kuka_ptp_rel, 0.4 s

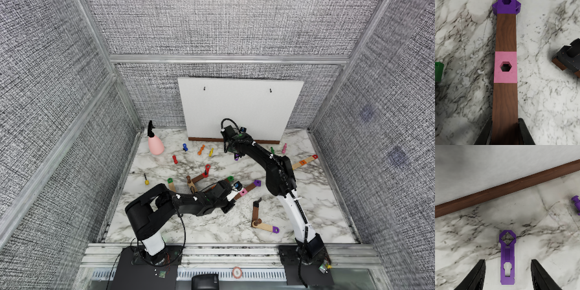R joints 32 144 129 -54 27 48, 522 -67 63, 53 -22 -82, -38 -93 1, 49. L joints -52 98 40 11 2 3, 237 -17 26, 38 -56 -74, -83 -55 -1, 26. Camera -124 59 886, 64 0 -77, 0 -100 0

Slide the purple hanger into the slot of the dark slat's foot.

R: PTP_REL {A1 -0.04, A2 -0.12, A3 -0.29, A4 0.15, A5 -0.02, A6 -0.04}
R: GRIP(49.2)
L: PTP_REL {A1 -0.10, A2 1.46, A3 -0.50, A4 1.98, A5 -0.38, A6 -0.37}
L: GRIP(0.0)
